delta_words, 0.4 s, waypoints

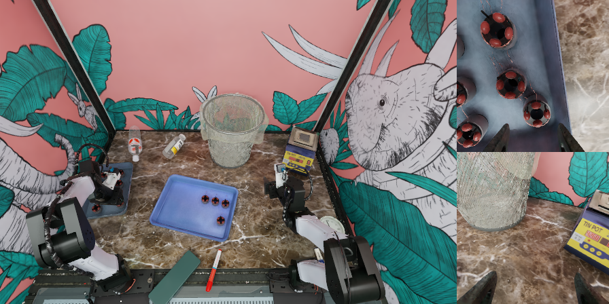R 225 766 493, -15 37 92, 98 -9 19, 80. L -441 842 413, 1 97 24, 100 0 -4, 46. Camera 900, 3 77 63, 100 -4 0

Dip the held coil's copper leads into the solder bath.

R right 0 close 1 L right 2 down 27 away 1 tipaway 0 open 1
